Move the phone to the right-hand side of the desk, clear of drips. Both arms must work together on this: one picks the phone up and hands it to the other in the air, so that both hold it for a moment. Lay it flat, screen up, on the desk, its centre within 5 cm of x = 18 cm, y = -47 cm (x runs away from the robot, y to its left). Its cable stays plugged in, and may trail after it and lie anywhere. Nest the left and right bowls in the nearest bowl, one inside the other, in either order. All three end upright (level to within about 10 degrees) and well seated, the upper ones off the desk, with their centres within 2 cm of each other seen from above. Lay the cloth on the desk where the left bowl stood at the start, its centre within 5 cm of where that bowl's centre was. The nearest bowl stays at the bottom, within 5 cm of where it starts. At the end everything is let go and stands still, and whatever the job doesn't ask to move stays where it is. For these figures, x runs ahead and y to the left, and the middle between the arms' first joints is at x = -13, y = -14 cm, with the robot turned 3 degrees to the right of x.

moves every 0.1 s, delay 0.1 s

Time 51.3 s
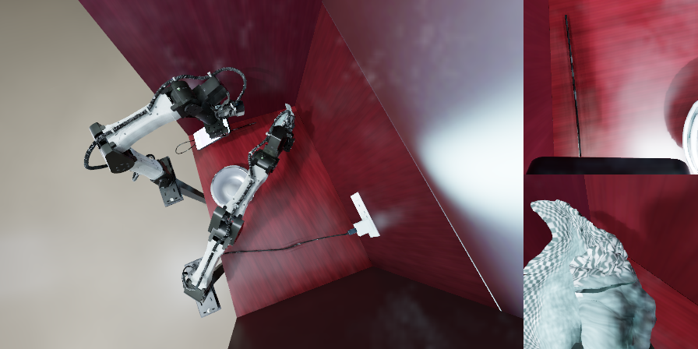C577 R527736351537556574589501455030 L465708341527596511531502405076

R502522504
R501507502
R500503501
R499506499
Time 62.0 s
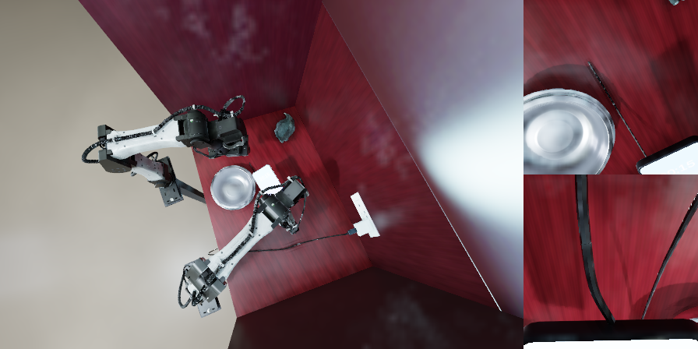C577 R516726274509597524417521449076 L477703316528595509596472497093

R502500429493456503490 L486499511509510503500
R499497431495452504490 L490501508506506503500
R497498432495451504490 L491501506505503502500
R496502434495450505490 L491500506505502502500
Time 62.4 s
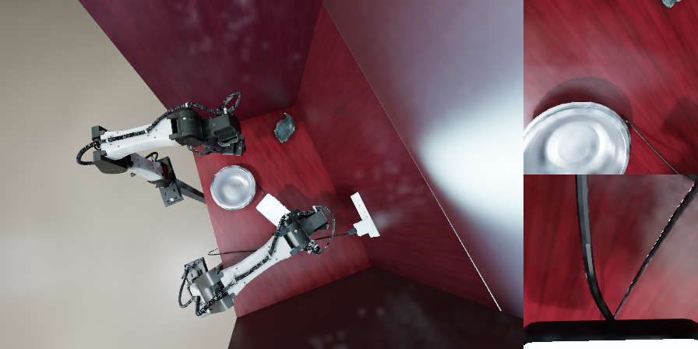C577 R525728251502599516439514422076 L475703318529595511595473486093

R498507437495449505490 L491500506504501502500
R500517440494449506490 L493498506504500501500
R504528441492450506490 L494498504
R507541445491451506490 L496500502
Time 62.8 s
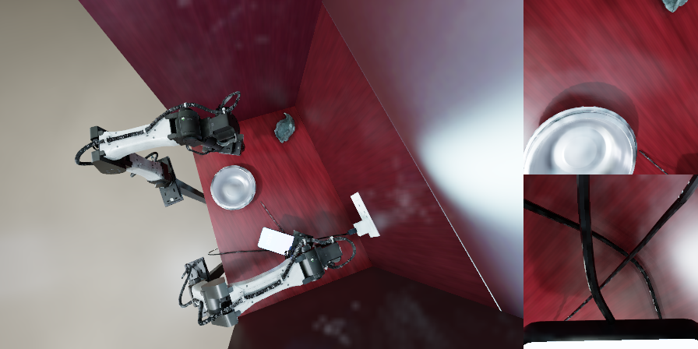C577 R530730231497599511476510403076 L474702320528595514595474484093

R509548448491452506490 L498501500
R506549458493458505490
R502551466494465504490
R493548477496475504490
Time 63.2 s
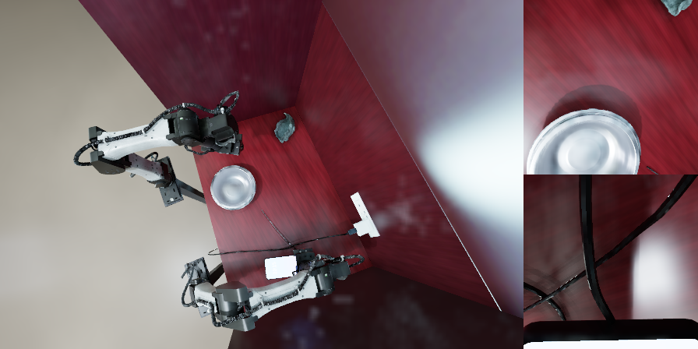C577 R536743215491600501515503401076 L473702320528595516595475483093

R488544485497484503490
R488536491498491503490
R489530493499494502490
R492520494499496502490
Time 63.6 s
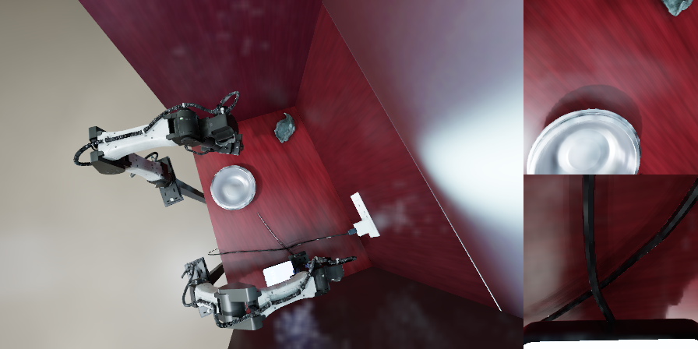C577 R534754212491600498530501405076 L473702320528595516595475483093

R491515495499497503490
R491510495499498504490
R489510495498499505490
R487509495498499505519
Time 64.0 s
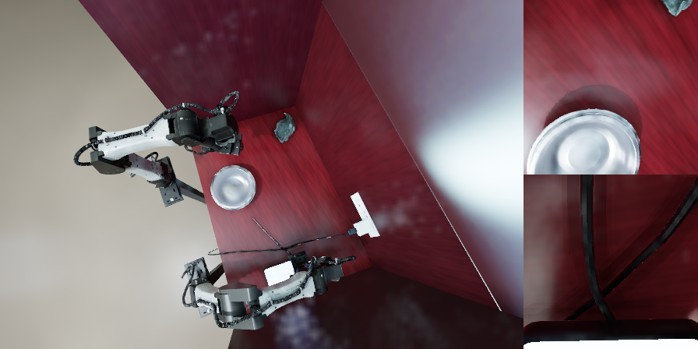C577 R536756212493600499532501405076 L473702320528595516595475483093

R487510494498499505519
R488509495499499505518
R491506496499499504500
R495504498
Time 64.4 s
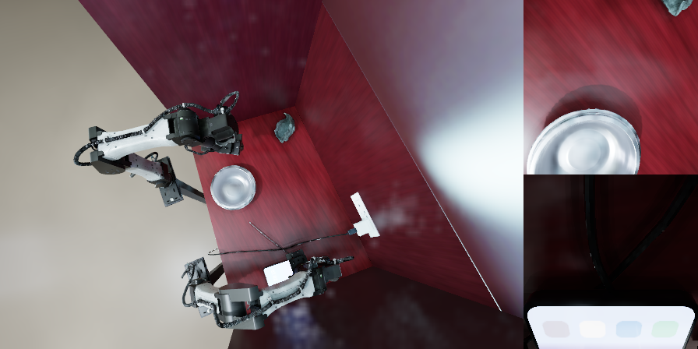C577 R534757210491600497532501405093 L473702320528595516595475483093

R495503499
R495488500
R495473500
R482451500502500495500
R473430500505500486500
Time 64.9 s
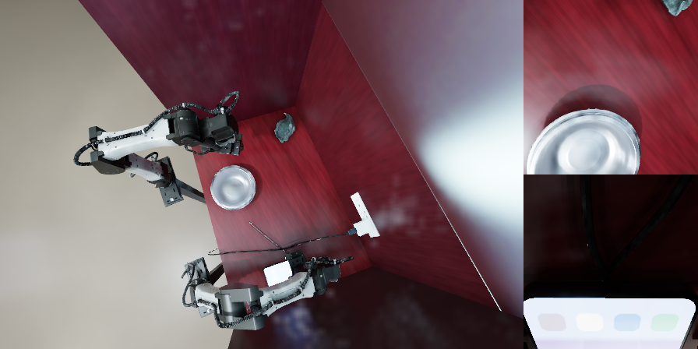C577 R532756210488599497533501405093 L473702320528595516595475483093

R461417500508500476500
R460414502511500470500
R470434504510500472500
R482452507510500476500
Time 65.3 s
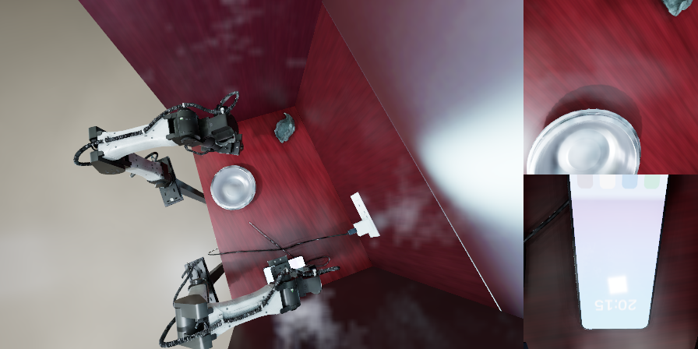C577 R517735207506600500532498405093 L473702320528595516595475483093

R496474510508500484500
R504485510507500490500
R510488511507500492500
R511488510507500492500
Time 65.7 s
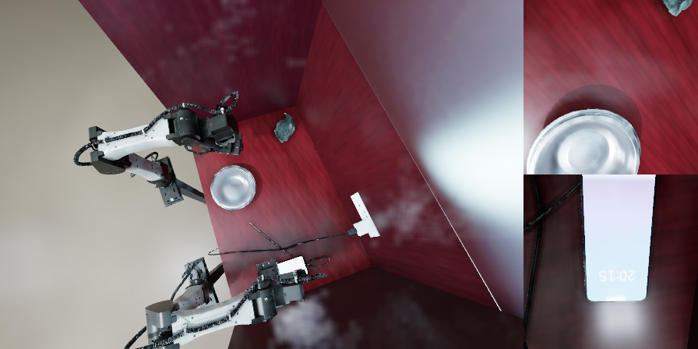C577 R512729206516599503532497405093 L473702320528595516595475484093

R510488511506500492500
R510488511506499492500
R508489509505500493500
R506490506504500495500
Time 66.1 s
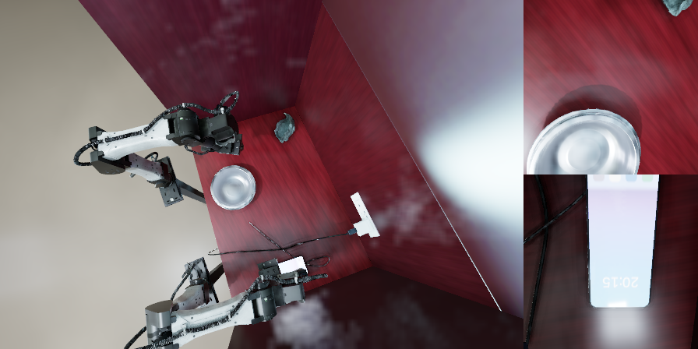C577 R513728207519598505533499405093 L473702320528595516595475484093

R504493504503500497500
R502497502
R502498501
R502498500
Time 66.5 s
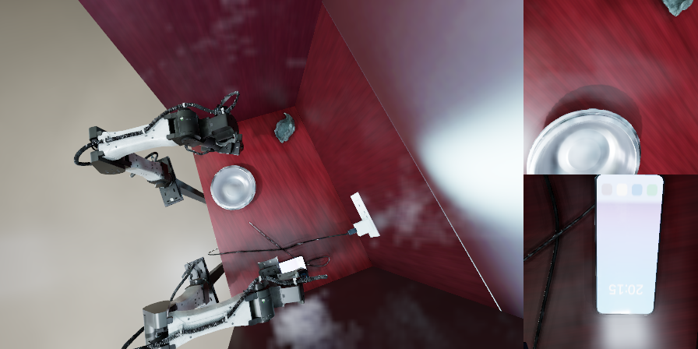C577 R514726209522597509533501406093 L473703320527595516595475484093

R501498499
R501498499
R501498499
R501498500
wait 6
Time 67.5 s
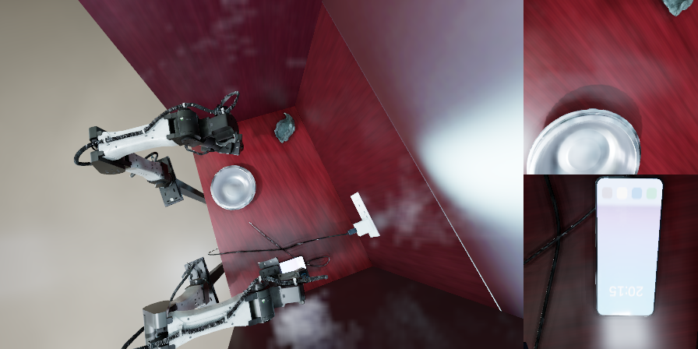C577 R514726209523597509533501406093 L473703320527595516595475484093

hold
hold
hold
hold
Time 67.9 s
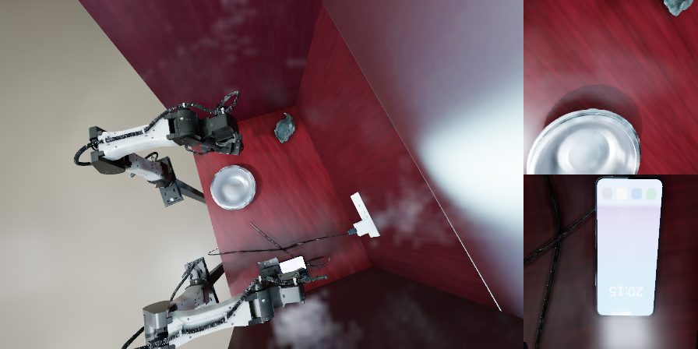C577 R515726209523597509533501406093 L473703320527595516595475484093

hold
hold
hold
hold
